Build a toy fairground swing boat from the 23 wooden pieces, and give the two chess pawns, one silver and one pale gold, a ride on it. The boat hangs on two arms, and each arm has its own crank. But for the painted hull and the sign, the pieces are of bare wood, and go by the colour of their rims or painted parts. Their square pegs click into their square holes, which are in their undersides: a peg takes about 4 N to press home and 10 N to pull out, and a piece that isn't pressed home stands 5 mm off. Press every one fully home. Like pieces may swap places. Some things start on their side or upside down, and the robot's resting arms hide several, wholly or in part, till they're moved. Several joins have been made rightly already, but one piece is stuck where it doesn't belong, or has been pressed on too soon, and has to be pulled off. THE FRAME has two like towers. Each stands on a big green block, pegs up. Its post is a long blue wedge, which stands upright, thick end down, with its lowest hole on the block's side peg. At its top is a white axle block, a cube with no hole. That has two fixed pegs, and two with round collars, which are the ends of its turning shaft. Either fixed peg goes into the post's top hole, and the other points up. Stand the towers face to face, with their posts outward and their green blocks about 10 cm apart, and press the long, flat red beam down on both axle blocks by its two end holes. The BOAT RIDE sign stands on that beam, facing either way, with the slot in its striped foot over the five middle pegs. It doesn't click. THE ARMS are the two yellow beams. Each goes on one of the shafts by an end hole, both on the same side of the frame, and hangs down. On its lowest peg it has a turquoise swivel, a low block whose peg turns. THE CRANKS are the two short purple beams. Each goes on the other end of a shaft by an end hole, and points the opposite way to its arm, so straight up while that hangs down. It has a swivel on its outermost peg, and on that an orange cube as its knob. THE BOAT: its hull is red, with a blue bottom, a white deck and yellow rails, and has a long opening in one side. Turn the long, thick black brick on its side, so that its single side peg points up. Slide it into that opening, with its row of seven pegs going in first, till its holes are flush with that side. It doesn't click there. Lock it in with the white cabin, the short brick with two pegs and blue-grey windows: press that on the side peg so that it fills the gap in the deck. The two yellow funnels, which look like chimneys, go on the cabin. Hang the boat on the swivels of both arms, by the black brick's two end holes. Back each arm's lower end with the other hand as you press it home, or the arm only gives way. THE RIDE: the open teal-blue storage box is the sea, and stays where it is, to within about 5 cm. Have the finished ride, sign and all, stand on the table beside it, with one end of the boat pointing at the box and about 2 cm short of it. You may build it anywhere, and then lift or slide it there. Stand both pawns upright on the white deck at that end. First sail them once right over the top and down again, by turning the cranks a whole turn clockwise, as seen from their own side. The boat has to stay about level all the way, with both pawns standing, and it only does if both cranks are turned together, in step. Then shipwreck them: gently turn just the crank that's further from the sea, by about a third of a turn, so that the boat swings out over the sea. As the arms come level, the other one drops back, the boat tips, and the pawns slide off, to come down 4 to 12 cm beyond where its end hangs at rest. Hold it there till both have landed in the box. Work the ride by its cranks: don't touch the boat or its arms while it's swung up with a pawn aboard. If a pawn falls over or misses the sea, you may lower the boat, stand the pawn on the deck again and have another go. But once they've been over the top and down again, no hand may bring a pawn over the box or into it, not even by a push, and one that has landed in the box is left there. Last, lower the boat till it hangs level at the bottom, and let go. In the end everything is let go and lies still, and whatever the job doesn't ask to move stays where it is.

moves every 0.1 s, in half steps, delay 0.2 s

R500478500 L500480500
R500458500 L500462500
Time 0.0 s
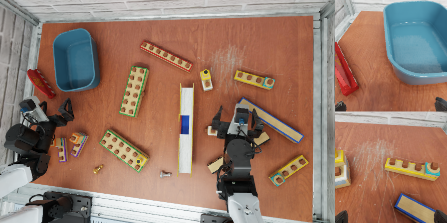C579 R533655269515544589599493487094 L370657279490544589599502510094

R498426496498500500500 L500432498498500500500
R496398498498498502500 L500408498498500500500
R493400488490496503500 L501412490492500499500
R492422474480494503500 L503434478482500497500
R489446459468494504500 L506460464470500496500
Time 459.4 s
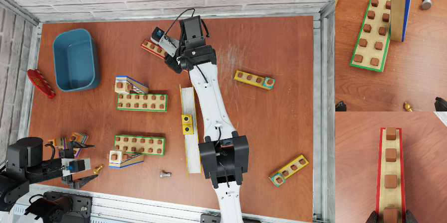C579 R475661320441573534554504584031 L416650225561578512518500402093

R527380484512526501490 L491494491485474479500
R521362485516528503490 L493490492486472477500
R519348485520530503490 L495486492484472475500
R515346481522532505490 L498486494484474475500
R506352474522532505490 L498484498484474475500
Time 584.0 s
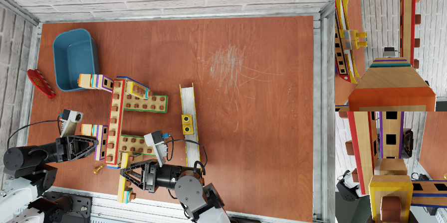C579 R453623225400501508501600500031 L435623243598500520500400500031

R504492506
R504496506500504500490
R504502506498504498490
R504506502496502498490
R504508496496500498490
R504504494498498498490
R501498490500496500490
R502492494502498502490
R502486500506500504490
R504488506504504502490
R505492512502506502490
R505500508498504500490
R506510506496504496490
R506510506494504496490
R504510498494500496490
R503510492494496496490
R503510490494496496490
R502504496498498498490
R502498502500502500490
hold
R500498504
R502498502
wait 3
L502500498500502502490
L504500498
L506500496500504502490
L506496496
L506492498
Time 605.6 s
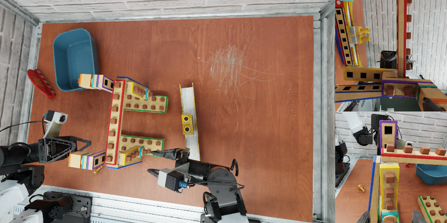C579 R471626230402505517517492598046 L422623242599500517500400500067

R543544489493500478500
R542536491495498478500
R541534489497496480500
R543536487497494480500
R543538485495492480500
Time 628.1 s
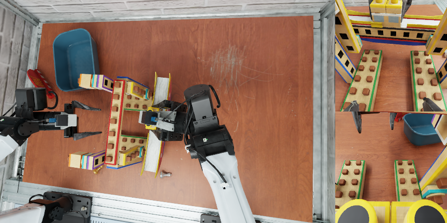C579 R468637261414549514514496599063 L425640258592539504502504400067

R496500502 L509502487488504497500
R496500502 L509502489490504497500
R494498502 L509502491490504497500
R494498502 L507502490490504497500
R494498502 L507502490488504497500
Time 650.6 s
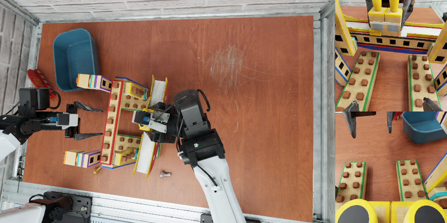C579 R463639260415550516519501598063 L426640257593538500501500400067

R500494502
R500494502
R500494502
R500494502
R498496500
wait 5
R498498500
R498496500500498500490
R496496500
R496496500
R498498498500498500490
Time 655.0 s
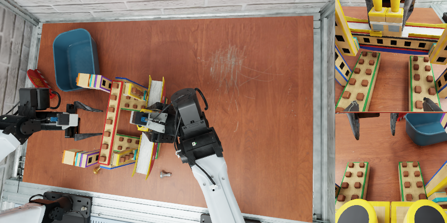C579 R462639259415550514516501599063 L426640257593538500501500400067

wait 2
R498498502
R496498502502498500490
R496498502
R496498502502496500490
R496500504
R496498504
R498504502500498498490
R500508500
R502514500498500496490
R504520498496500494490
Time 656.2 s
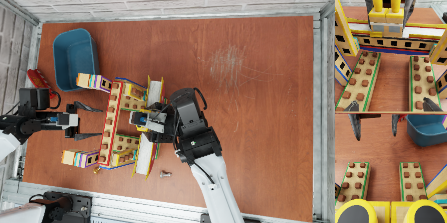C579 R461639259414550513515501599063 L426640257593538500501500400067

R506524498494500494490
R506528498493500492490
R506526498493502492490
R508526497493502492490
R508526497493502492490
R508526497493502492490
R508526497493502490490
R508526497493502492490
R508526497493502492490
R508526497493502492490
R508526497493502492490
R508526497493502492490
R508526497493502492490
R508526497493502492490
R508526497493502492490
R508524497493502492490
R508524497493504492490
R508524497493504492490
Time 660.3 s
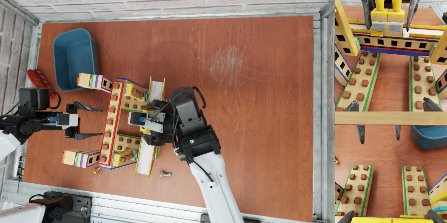C579 R460638258413548510513502599078 L426640257593538500501500400067

R506508504
R506508504
R504506502
R504506502
R504504500
R504504500
R502504500
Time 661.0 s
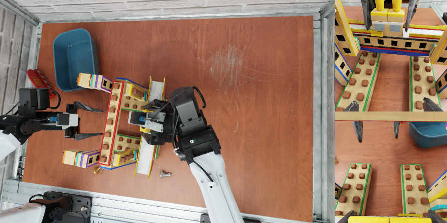C579 R460638259414549511514502599078 L426640257593538500501500400067

R512500497 L487500513506500500460
R520494497 L474502526514502499460
R536486494 L463502542528504496466
R547476489 L453504555540504495487
R557470480 L457502553548508493493
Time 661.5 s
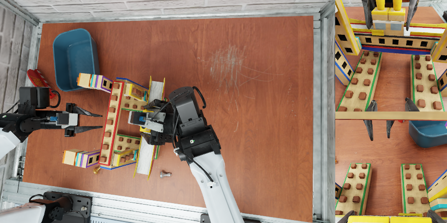C579 R460638259414549511514502599078 L426640258592538500500501400029

R554462468504496504500 L467500548552510491500
R553476452507494510500 L477496544553512489500
R556498438505494516500 L483496541555512488500
R561532448502494524500 L488494539553510489500
R558544472506494530500 L492494539553508489500
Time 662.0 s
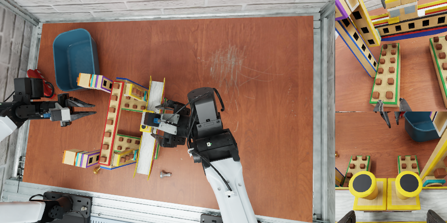C579 R471637257414550514517501599078 L418643269593535507497529404017

R544532493512494531500 L494492532543506489500
R523530523516494531500 L498496532545508489500
R505528542516492531500 L498500530547508489500
R495518552516492527500 L504502532551508489500
R489508553514494523500 L508500530555508486500
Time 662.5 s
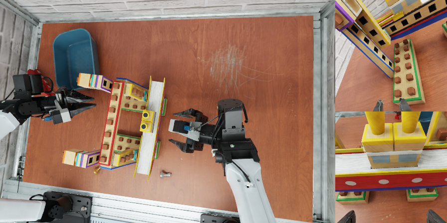C579 R482646254410540515519506598078 L417643274595530511494553415017

R489486553515496519500 L514502523553508487500
R489476547515498515500 L519506519553508489500
R492478533511498513500 L523504517549508489500
R493484522507498510500 L529500514547510489500
R497488516503498508500 L531498512545510489500
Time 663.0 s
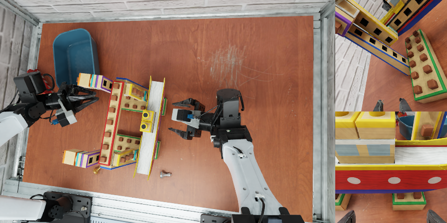C579 R480652263406530515516501599078 L418645280597520516494578438017

R497488514503498508500 L531498508544508491500
R497488508501498508500 L534498504544508491500
R496490504500496506500 L536496504542506491500
R496492502500496506500 L542496501544506491500
R496492502500496506500 L546496499546506491500
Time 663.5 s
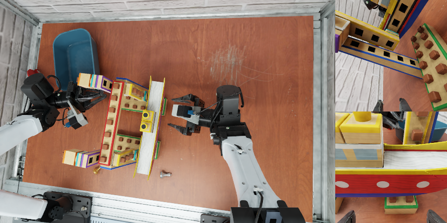C579 R480651266405528516517500599078 L424647281598513516495591458017

R498494498498496506500 L548496497546504493500
R498494498498496506500 L546494497544502493500
R498492498 L528494500532498494500
R498492498 L524494500524496496500
R498492498 L520498501518494497500
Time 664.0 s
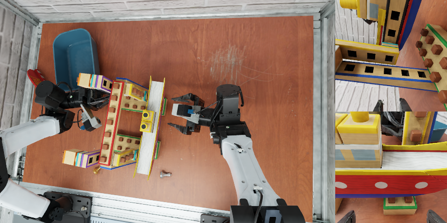C579 R480651267405527516517500599078 L433648280599505511497598482017

R498492498 L520500499514494497500
R498492498 L520506497510494497500
R498492498 L516508497508494497500
R498492498 L512508499506494498500
R498492498 L512508499504494498500
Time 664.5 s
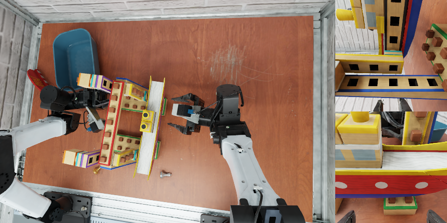C579 R480651267405527516517500599078 L438646279600501509499600496017

R498492498 L510508499502494498500
R498492500 L508508499500494500500
R498494500 L506508500500494500500
R500494500 L504508502500494500500
R500496500 L504508502500494500500
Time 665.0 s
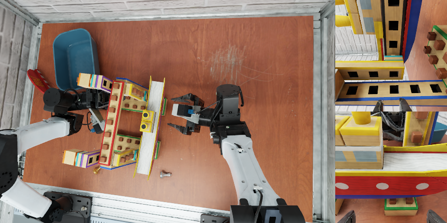C579 R480651266405527515516500599078 L441646278600500509500600500017

R500496500 L502508502500494500500
R498496500 L500508502500494500500
R500494500 L500508502500494500500
R500494500 L500508502500494500500
R500494500 L500508502500494500500
R500494500 L500508504500494500500
R500494500 L500508502500494500500
R500496500 L500506502
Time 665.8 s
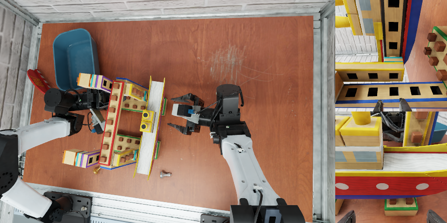C579 R479651266405526515516500599078 L441647278600500509500600500017

L500506502
L500506502
L500506502
L500506502
L500506502
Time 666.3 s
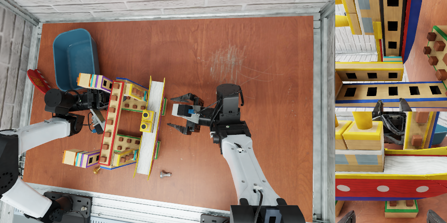C579 R479650266404525514515500599078 L441647278600500510500600500017

L500506502
L500506502
hold
hold
hold
hold
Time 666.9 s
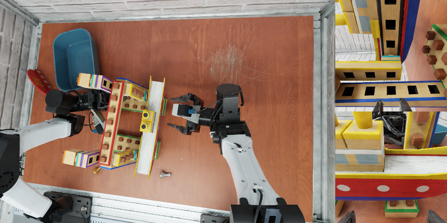C579 R479650266404525514515500599078 L442648278599500511500600500017

R500500502500500500460
R500500500502500500460
R500500500500500500460
R500500500500500500468
R500500500500500498476
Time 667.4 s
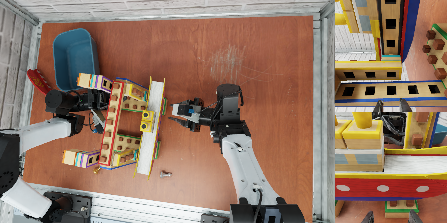C579 R479650266404525514515500599035 L441647278599500511500600500017

R500500500500500498494
hold
hold
hold
L506500500
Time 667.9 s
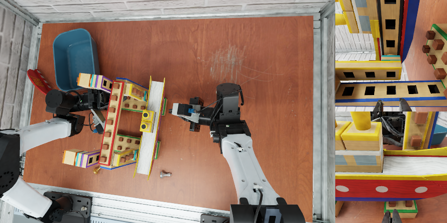C579 R479650267404525514515500599004 L441648278599500511500600500017

L512502501
L522502501500498500500
L528502502
R494498504 L532498502
R486498505 L532496504
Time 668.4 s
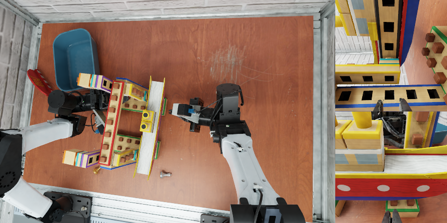C579 R479650266404525514515501599004 L444648278599500511500600499017

R478498507 L530494506
R468498508 L529492508
R466498508 L525492508
R470500508 L519492511
R474500506500502502500 L518492505500500498500
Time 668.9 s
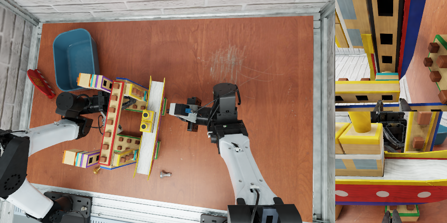C579 R477650267404526514514500599004 L450649276599501511499600499017

R474500502500500502500 L518492499500504498500
R472498496502496502500 L522490493502508498500
R467500490500494502500 L525486486502510498500
R463498486502492504500 L529484482502514498500
R455494485502490504500 L534484474502518498500
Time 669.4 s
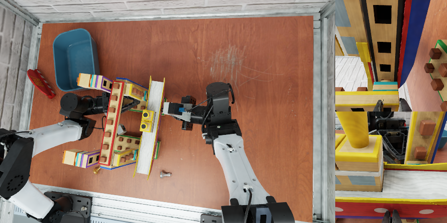C579 R473649268404525514514499599004 L453650275599501511499600499017

R453492481504488506500 L538484469502520498500
R451490479504486506500 L542484465502520498500
R451492479504486506500 L540484465502520498500
R453492479506486504500 L540484465502520498500
R454494477506486504500 L540484465502520498500
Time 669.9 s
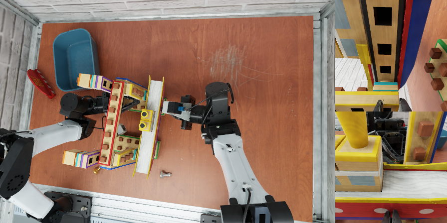C579 R473648268404525514515500599004 L453650275599501511499600499017

R454494477504486504500 L540484465502520498500
R469498482502490502500 L529484480502514498500
R481504487502494502500 L517486491502508498500
R483504487502494502500 L518486493502508498500
R489506491500496500500 L510486501502504498500
R497510492498498500500 L505486508502502498500
R502512494498500498500 L499486512502498498500
R506512496 L495488516
R508514495496502498500 L495488516502496498500
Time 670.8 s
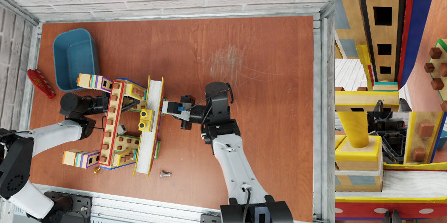C579 R473648268404525514515499599004 L453650275599501511499600499017

R512512495 L489488517
R516510495 L485486515
R514510493 L485488513
R514508493 L483488515
R512506493 L483488513
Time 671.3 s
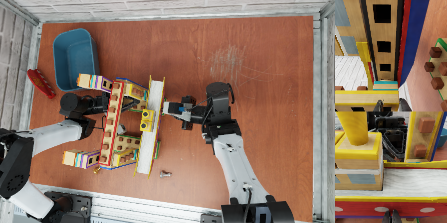C579 R473649268404525514515500599004 L453650276599501511499600499017

R507504492 L487488511
R505502492 L491488509
R504500494 L492488507
R502500494 L492488507
R502500494 L492488507
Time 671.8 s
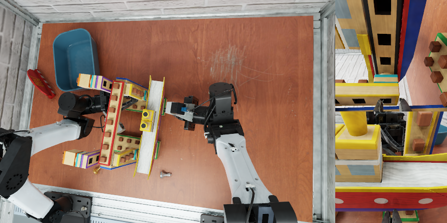C579 R475650268405527515515500599004 L451649277599501513499600499017

R502498494 L492488507
R502498494 L492488507
R502498494 L494488506
R502498494 L498488504
R502498494 L500490504
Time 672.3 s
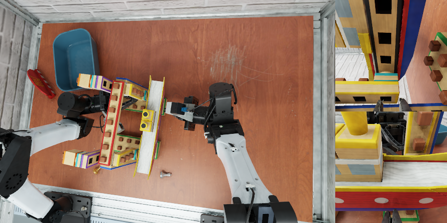C579 R475650268405527515515500599004 L450649277599501513500600499017

R502498494 L500492502
R502500496 L500494502
R502500496 L500494502
R500502496 L500494502
R500502496 L500494502
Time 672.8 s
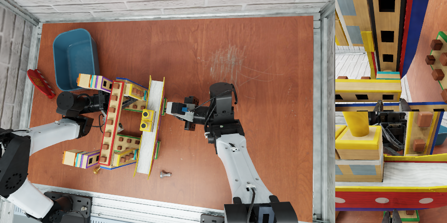C579 R475650267404526514515500599004 L450649277599500512500600499017

R500502496 L500494502
R500502496 L500494502
R500502496 L500494502
R500502496 L500494502
R500502496 L500494502
L500496502
L500496502
L500496502
hold
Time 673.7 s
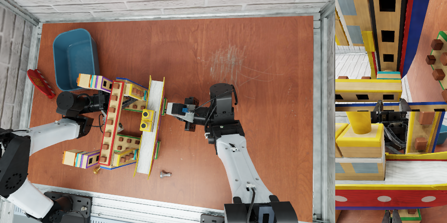C579 R476650267404526514515501599004 L450649278599500512500600499017

hold
R496498504 L504498502
R491496509 L506496504504500500500
R487496509 L510496503
R487498511 L514500501
R478496505502498500500 L521502489502504500500
R470494502504494502500 L527504480502508500500
R462492496504492502500 L536504468502514500500
